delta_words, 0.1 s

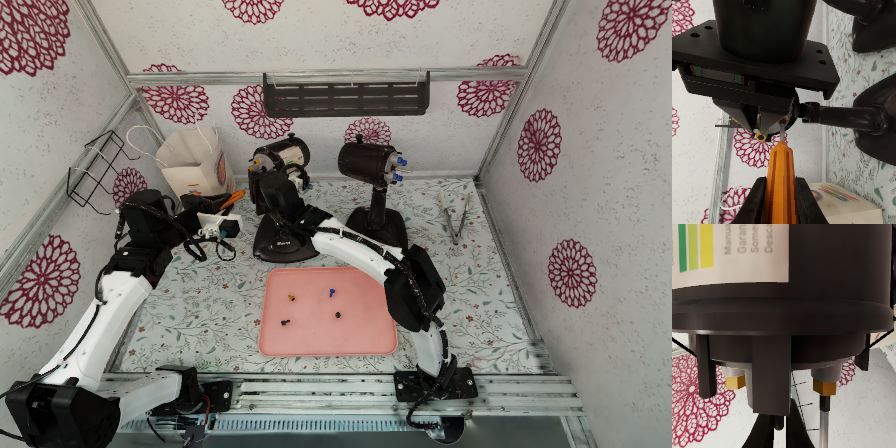R -223 554 577, -58 11 80, -13 96 -23, 7. L -276 561 504, 55 25 80, 3 95 -31, 20. Camera 894, -2 79 61, 100 3 0

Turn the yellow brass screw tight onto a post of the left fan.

R left 1 tipaway 0 close 7 L right 1 away 2 tipnear 9 ccw 3 tipright 12 close 20
